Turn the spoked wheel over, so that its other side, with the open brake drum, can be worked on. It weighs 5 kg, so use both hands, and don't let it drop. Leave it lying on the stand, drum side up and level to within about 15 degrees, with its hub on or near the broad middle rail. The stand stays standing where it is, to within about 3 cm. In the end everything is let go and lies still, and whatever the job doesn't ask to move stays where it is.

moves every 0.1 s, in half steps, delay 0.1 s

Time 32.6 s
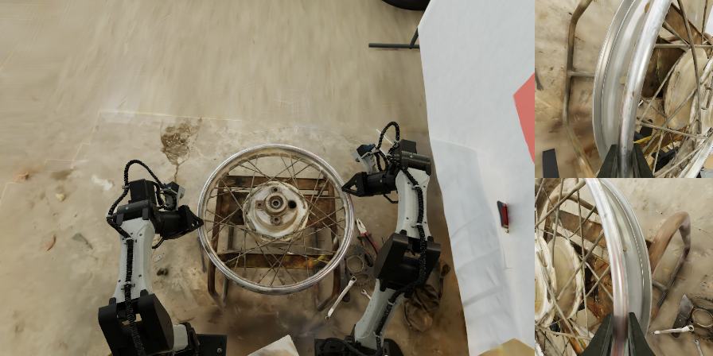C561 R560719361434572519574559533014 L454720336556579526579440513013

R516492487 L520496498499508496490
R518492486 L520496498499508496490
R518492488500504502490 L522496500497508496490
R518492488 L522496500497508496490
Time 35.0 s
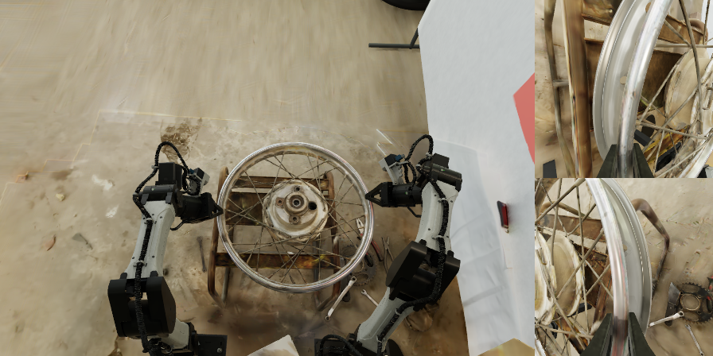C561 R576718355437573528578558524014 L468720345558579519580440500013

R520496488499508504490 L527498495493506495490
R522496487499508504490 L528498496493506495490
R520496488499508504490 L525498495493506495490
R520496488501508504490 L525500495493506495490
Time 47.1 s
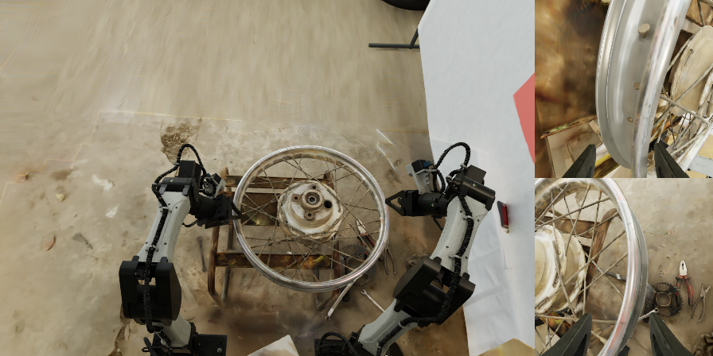C561 R591710348447574542585546528053 L478723341563578501577437509052

R523508471476526544511 L461388540557514501500
R519514472478528553507 L464378532567516501500
R504522481478526553500 L475388527566516501500
R497520484480526553506 L473386530569514500500
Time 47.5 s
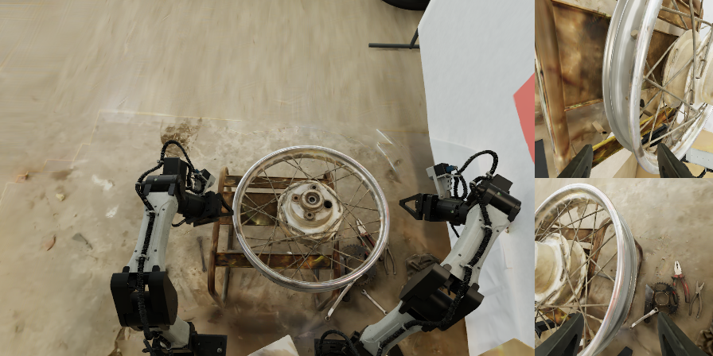C561 R600705343447569549584549522065 L471714340563577507577437504056

R493520483480526555506 L468384533569510500500
R494520479479526557500 L462382536571506500500
R496512472480532561505 L457372541578502503500
R495508466481536567505 L458366545582500504500
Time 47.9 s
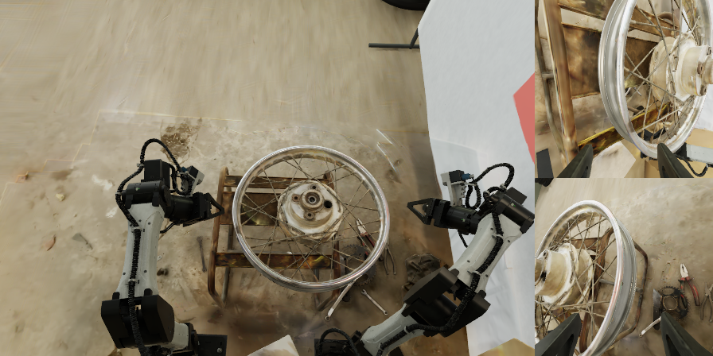C561 R603702340444561556580557518071 L466704337564575519576435497056

R487514474478528562500 L469388547573502506500
R488516480478532562500 L466386556577502507500
R489522484476536566500 L462382565584500510500
R492528481475544568506 L451368571592498512500
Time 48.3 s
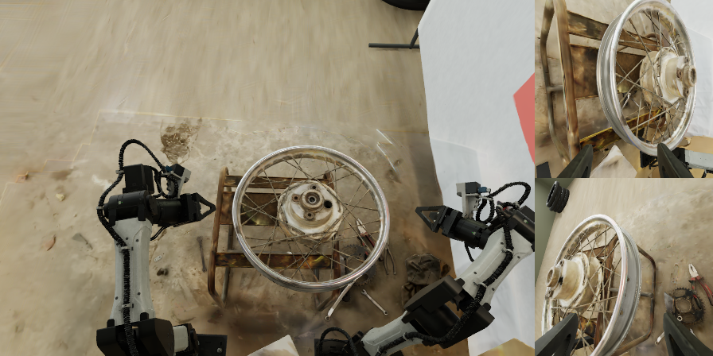C561 R604700334444552564573567510075 L462694336564570533575435493056

R506528489476548566506 L449356569599498517500
R511530496478550564506 L452354567600500519500
R515534501480550565500 L452354565600500523500
R517538503482548565500 L453354558597502526500
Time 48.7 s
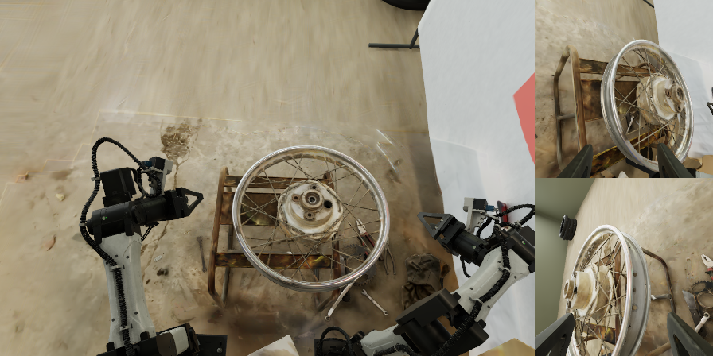C561 R604699329449545574562579495082 L455683340560559554577439482056

R519538504485548566500 L453356552595502528500
R522536506489546565500 L454354544594502530500
R519536504491546569500 L456350537595500534500
R517532503495544568506 L459346529595500536500
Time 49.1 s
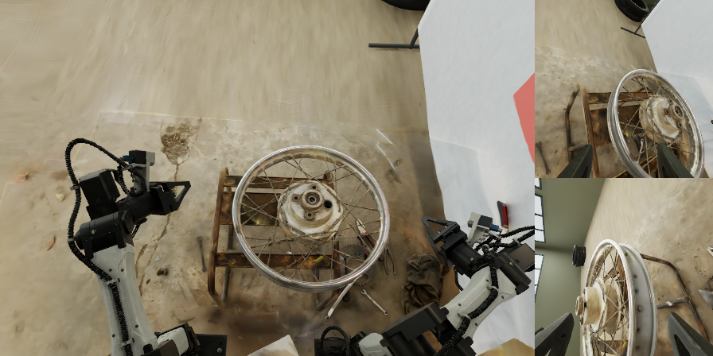C561 R605701326460538583545587482083 L449671344555546569580447471056

R515530501498542570506 L463342520593500538500
R512526500504538569505 L464338511594500542500
R509522496508536570500 L468338504593500545500
R498518490514532571500 L472338493591500547500
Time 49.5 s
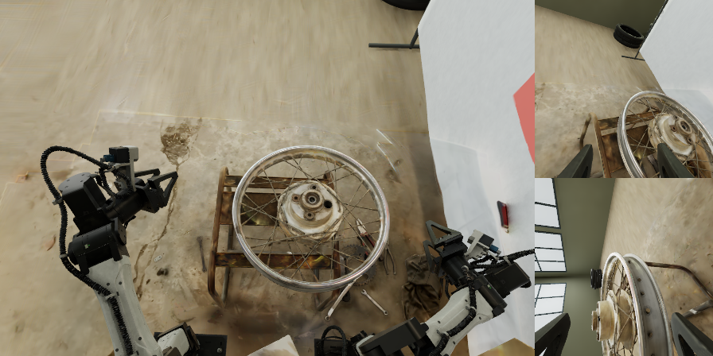C561 R605703322472528592525595479089 L443660344550531581584461462056

R489510486520526569500 L476336484591500549500
R469498480527514554500 L481340477590500551500
R456484476534504536500 L488344470586500554500
R462482485528498527500 L495364473575500548500
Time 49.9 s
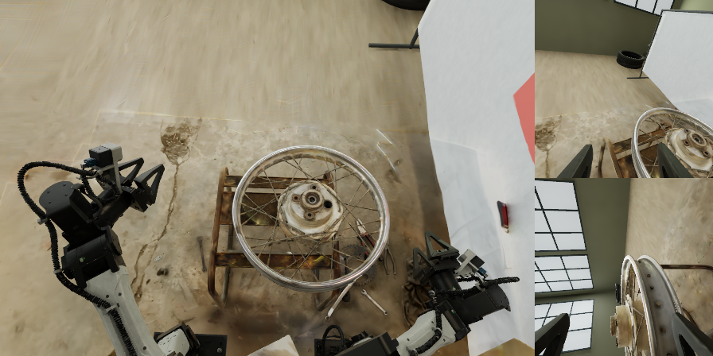C561 R601704317482511598505599489090 L439647342546515587588479457056

R470480494522490510500 L499368465573500551500
R477484498520486498500 L502368459574498553500
R480526504510482500500 L503370455574496555500
R484568509502478510500 L508374449572496555500
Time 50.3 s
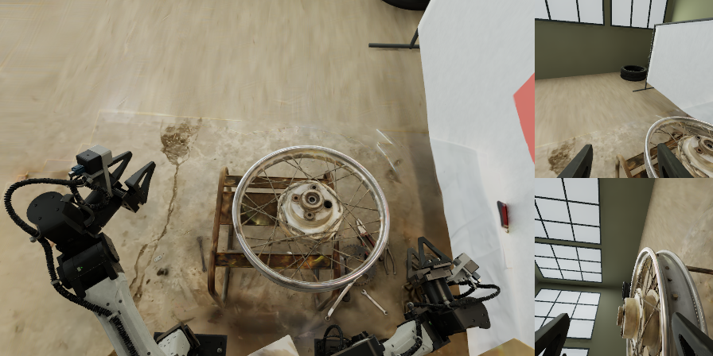C561 R595700314478498598514599505090 L437638339545503589589496455056

R487598515496478519500 L514380448570496555500
R485608517491478528500 L516386448568496556500
R481602516488480533500 L518390445566496556500
R477596517486480533500 L519396443564494555500
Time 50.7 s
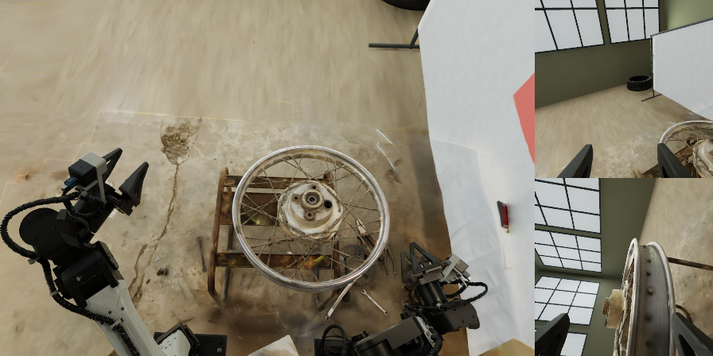C561 R595713315469497595513599507090 L438630334545493589589514456056

R478570513488484531500 L526396436565494558500
R479550508487490529500 L533396428568492564500
R483534505489494527500 L539400421569492568500
R485530505487496529500 L545406418569492570500
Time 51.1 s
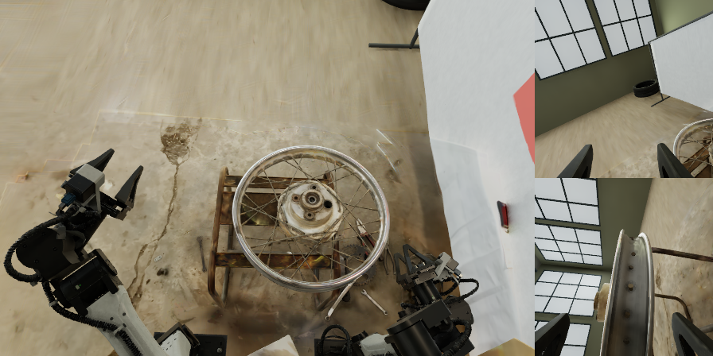C561 R594720316464498593511599507090 L438623328546486588586533460056

R485532507488496531500 L542420433559494560500
R485534507486496533500 L542428436555494558496
R487534507484496534500 L541438441552492555500
R491530504486498533500 L538444444549490553500
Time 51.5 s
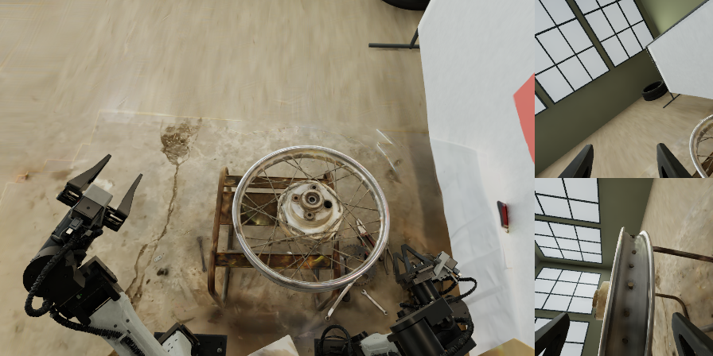C561 R592721316462497593511599507090 L442618321549481585579552466054

R498520502487500527500 L537446450546492548500
R500518502489502525500 L535448452544492546500
R500506502493502516500 L532454457541492543500
R502506502494502511500 L531458459539492541500
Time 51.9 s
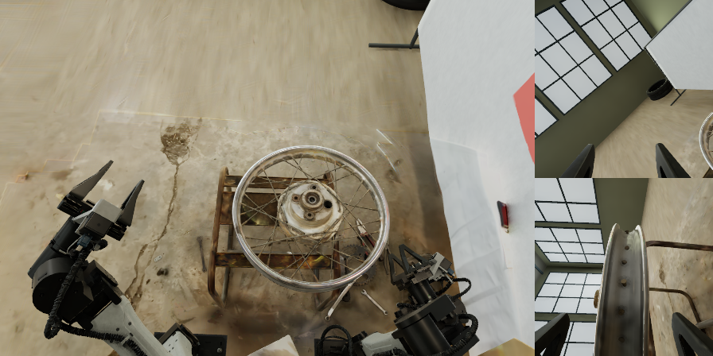C561 R592723317461498592503600504090 L444616317550480584572563472053

R502506502496500509500 L533458459538492539500
R502504502 L535458458538492539500
L533460459538492539500
L529460464538492535500
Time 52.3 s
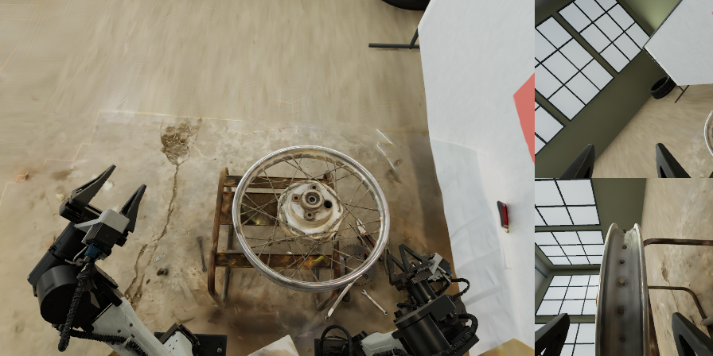C561 R591724317461498592498600502090 L446615314552480583567570475053

L524462469535492530500
L521464473532494526500
L520464476529494525500
L518464476529492525500
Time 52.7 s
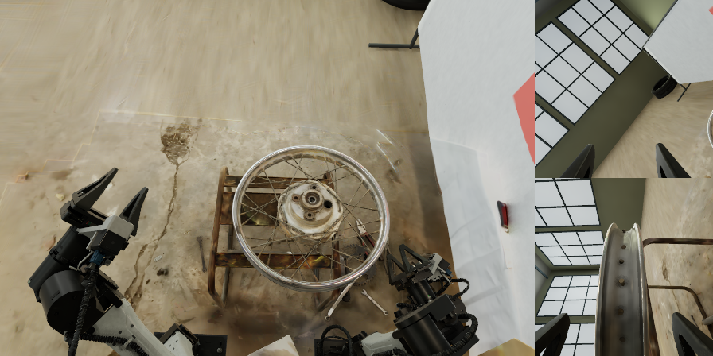C561 R591724317461498592497600501090 L448615313552480583564573477053

L516464478529492525500
L516466480527494523500
L516468480526494519500
L515470483522496516500
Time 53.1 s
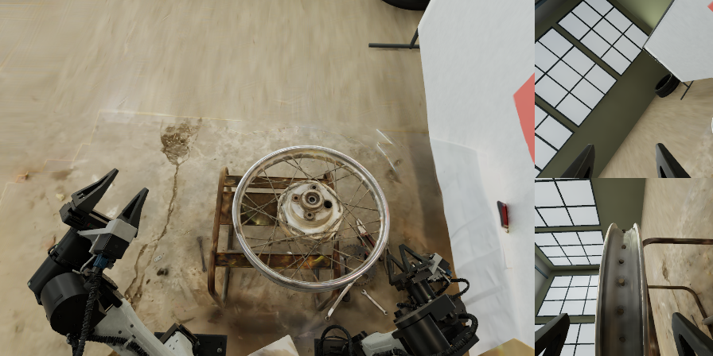C561 R591724317461498592497600501090 L448614312552479583561577481053

L512476487516496511500
L506484491509498506500
L502494498
hold
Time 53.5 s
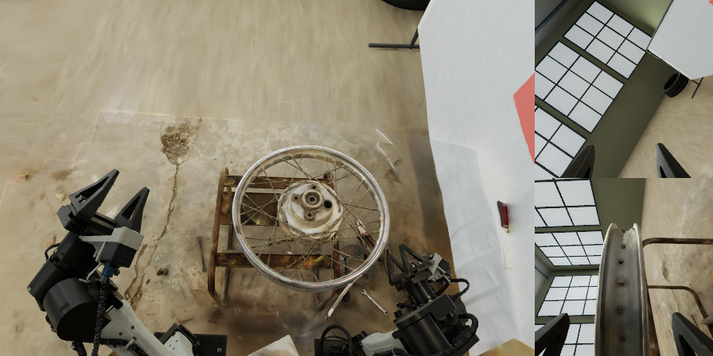C561 R591724317461498592497600501090 L450611310552475582556582489053

hold
L498502502
L498502502
L498502502
L498502502
L498502502
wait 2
R482498512
R467498521
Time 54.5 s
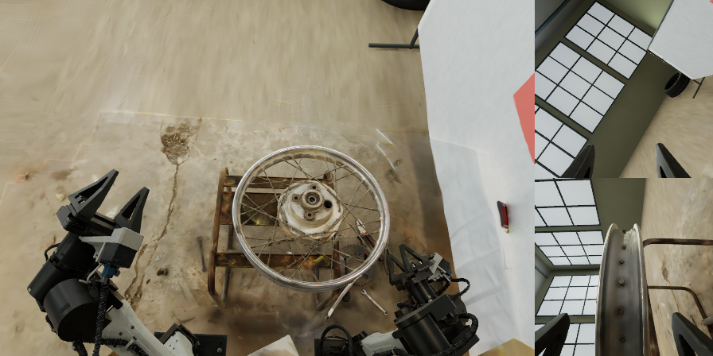C561 R591724317461498592498600501090 L450610310552475582556582490052

R467498519
R470498514
R474496511
R472492512
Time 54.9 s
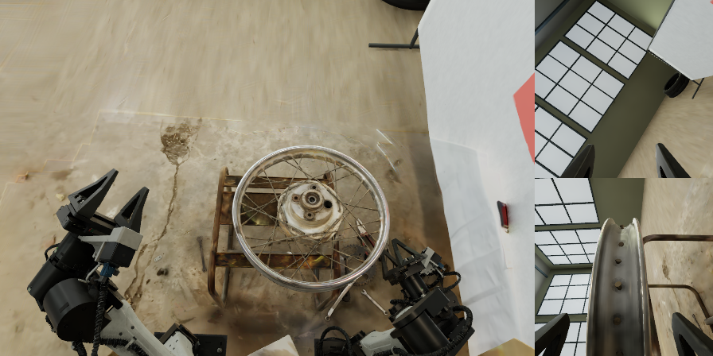C561 R587725321460498591496600500090 L450610310552475582557582489052

R479492506
R482490504503504495500
R484492501
R480492502
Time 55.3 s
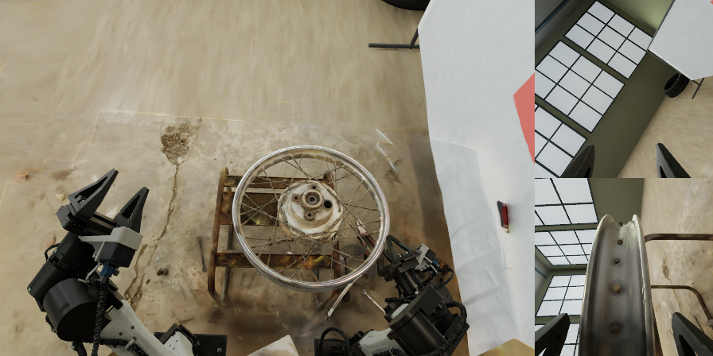C561 R584725323460499592497600500090 L450610310552475582557582489052

R478494502
R480496500
R485494499
R489494496
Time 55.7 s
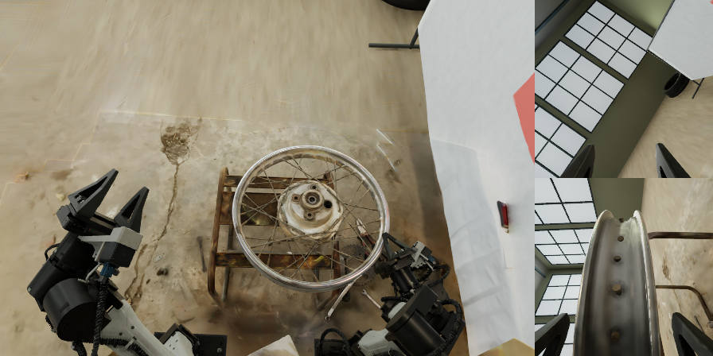C561 R581725325460499592497600500090 L450610310552475582557582489052

R491494494504502497460
R491494494502500498460
R492494491504500497460
R490496492502500500460
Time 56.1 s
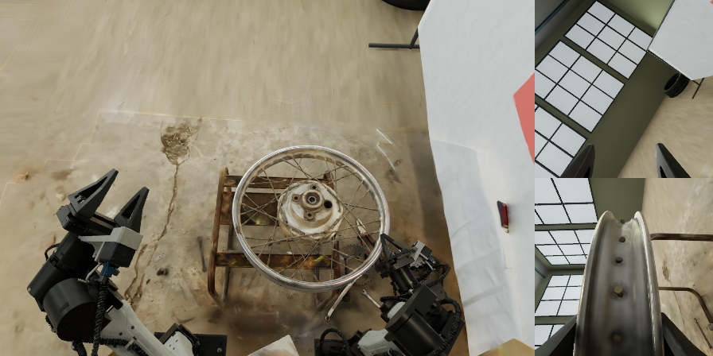C561 R581724325461499592498600501063 L450610310552475582557582489052

R490496492502500500460
R490496492502500500460
R492496491
R493496493
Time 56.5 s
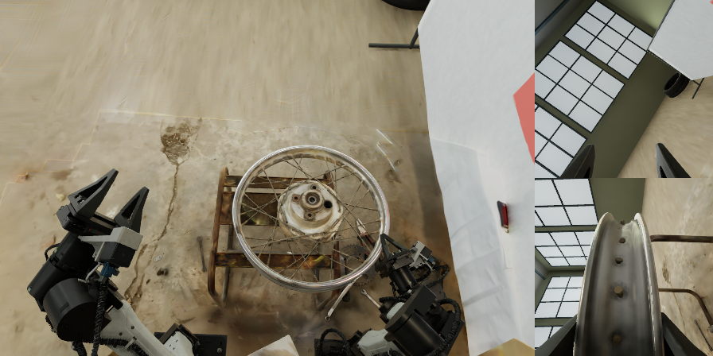C561 R581724325462499593498600501063 L450610310552475582557582489052

R493496493
R493496495
R493496495
R493496495
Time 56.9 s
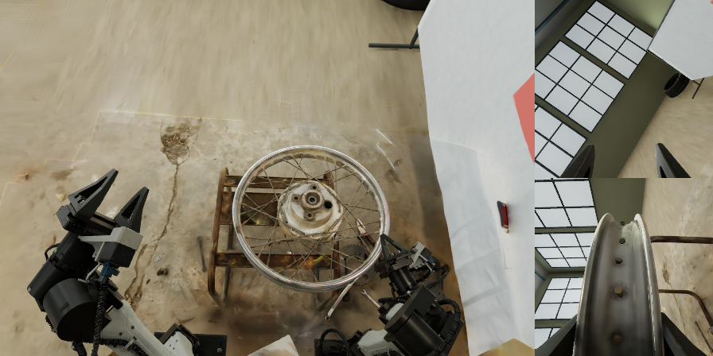C561 R581724325463498593498600501063 L450610310552475582557582489052

R493496495
R491496498500494500490
R491496498500494500490
R491498498500494500490
R495498497
R493498497
R494498499500494500490
R496488499505494495490
R498478498510496488490
R500472498513498485490
R500468498515498483490
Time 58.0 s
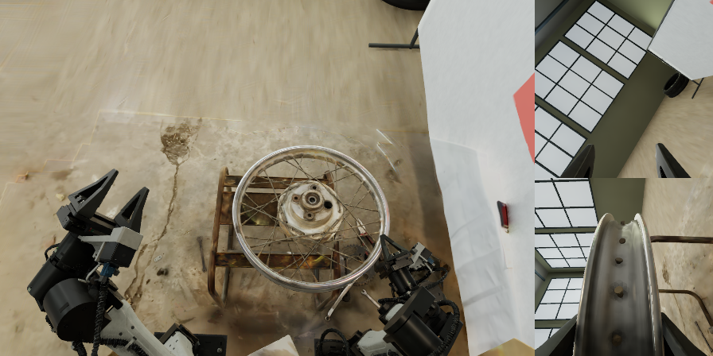C561 R581724325463499593498600501063 L450610310552475582557582489052

R500468498515498483490
R500468500515498483490
R500468500515498483490
R500468500515498483490
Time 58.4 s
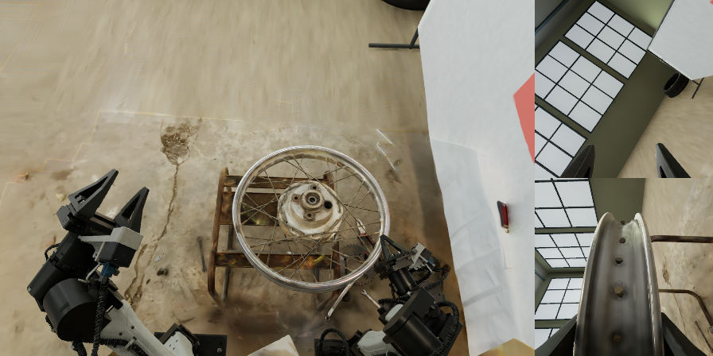C561 R581724324463499593498600501063 L450610310552475582557582489052

R500468500515498483490
R500468500515498483490
R500468502515498483490
R500468502517498482490
R500470502515498483490
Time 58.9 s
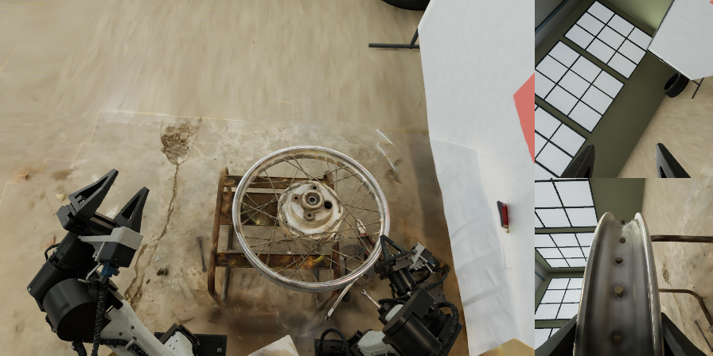C561 R581724324463499593498600501063 L450610310552475582557582489052

R500470502515498483490
R500470502515498483490
R503470504517498482490
R505470503517500482490
R505470503517502482490
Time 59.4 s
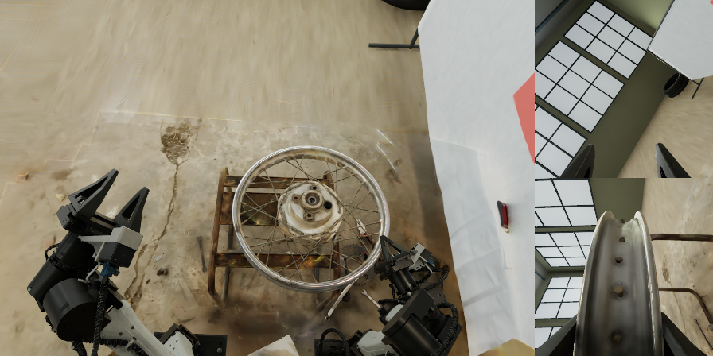C561 R581724324462499593498600501063 L450610310552475582557582489052

R505470503517502482490
R505470503517502482490
R505470503517502482490
R505470503517502482490
R505470503517502482490
R505470503517502482490
R505470503517502482490
R505470503517502482490
R505470503517502482490
R505470503517502482490
R505470503517502482490
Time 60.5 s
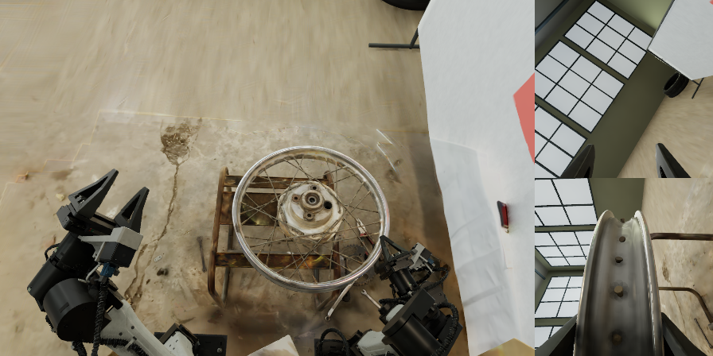C561 R581724324462499592498600500063 L450610310552475582557582489052

R505470503517502482490
R504470501517502482490
R502470502517502482490
R502470502517504482490
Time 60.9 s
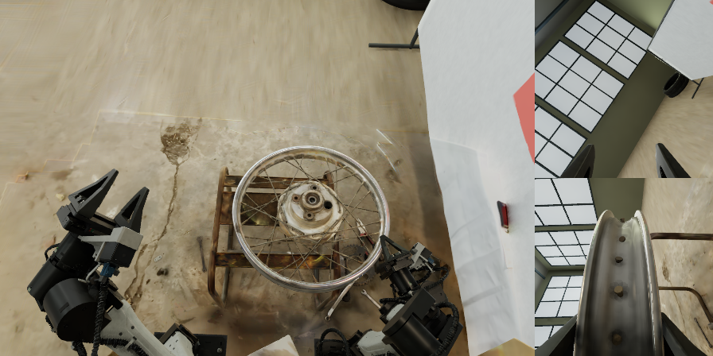C561 R581724324461499592498600500063 L450610310552475582557582489052

R502470502517504482490
R502468502517504482490
R502468502517502482490
R502468502517502482490
R502470502517502482490
R502470502517502482490
R502468502517502482490
R502468502517502482490
R502468500517502482490
R502468500516502480490
R500468500516502480490
R502466500517502482490
R502466500517502482490
R502466500517502482490
R502466500517502482490
R500468500517502482490
R500468500517502482490
R502468500517502482490
R500468500517502482490
R500468500516502480490
R500468500516502480490
R500468500517500482490
R500468498516500480490
R500468498516500480490
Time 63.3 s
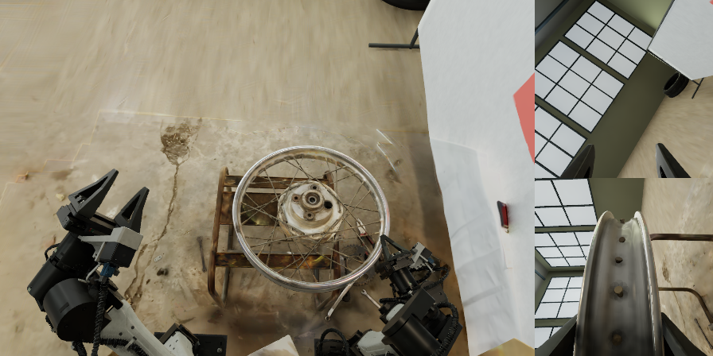C561 R581724324462499592498600500063 L450610310552475582557582489052

R500468498516500480490
R500468498516500480490
R500468498516500480490
R500468498516500480490
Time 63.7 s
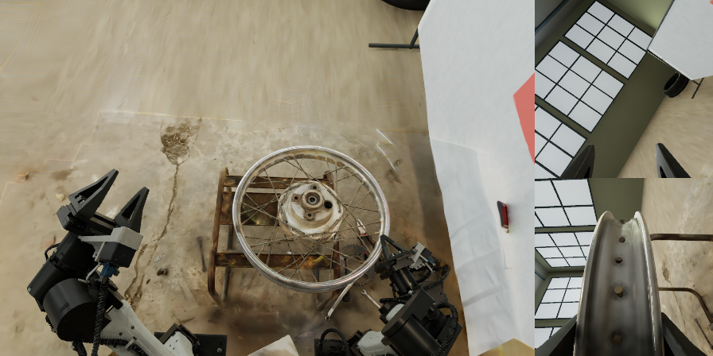C561 R581724324462499593498600500063 L450610310552475582557582489052

R500468498516500480490
R500468498518500480490
R500468498518498480490
R500468498518500480490
R500468498518500480490
R500468498518498480490
R500468498518498480490
R500468498518500480490
R500468498518500480490
R500468498518498480490
R500468498518498480490
R500468498518500480490
R500468498518500480490
R500468498518498480490
R500468498518498480490
R500468498518498480490
R500468498518498480490
R500468498518498480490
R500468498518498480490
R500468498518498480490
R500468498518500480490
R500468498518498480490
R500468498518498480490
R500468498518498480490
R500468498518500480490
R500468498517498482490
R497468496515500485490
R497466496513498485490
R497468496512500487490
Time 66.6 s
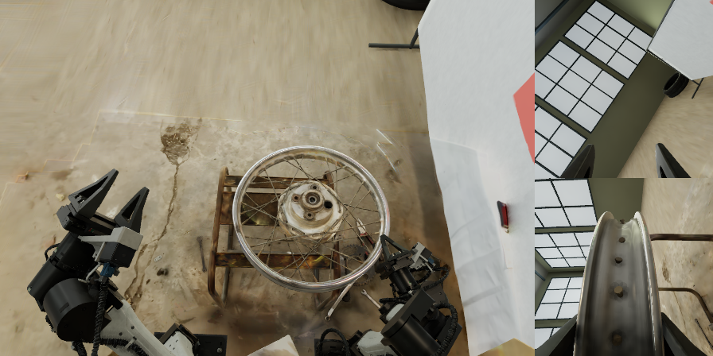C561 R581724325462499593497600500063 L450610310552475582557582489052

R497468496510498490490
R497472496507498493490
R497474496505498495490
R497478496504498497490
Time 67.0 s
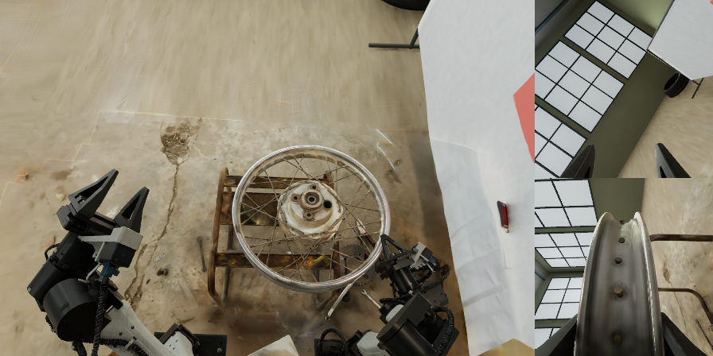C561 R581723324463499593498600500063 L450610310552475582557582489052

R497480496
R497484496503498495490
R498484498503498495490
R500486498505498495490
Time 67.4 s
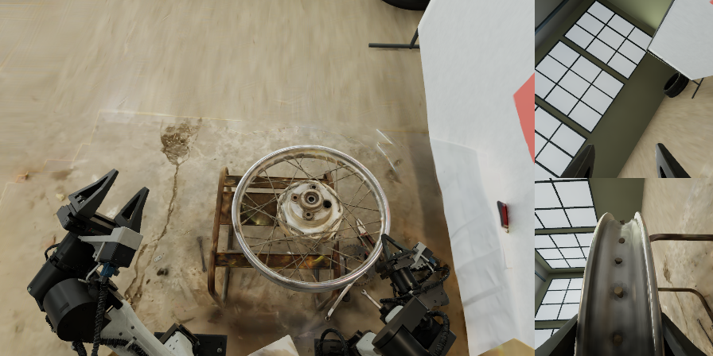C561 R581721324463499593497600500063 L450610310552475582557582489052

R500488498505498495490
R500488498505496495490
R500488498505496495490
R500488498505496495490
R500488498505496495490
R498488498505496495490
R498488498505496493490
R500488498505496493490
R500488498505496493490
R500488498505496493490
R500488498505496493490
R498488498505496493490
R498488498505496493490
R500488498505496493490
R500488498505496493490
R498488498505496493490
R500488498505496493490
R500488498505496493490
R500488498505496493490
R494486501502496489490
R490484502499498484490
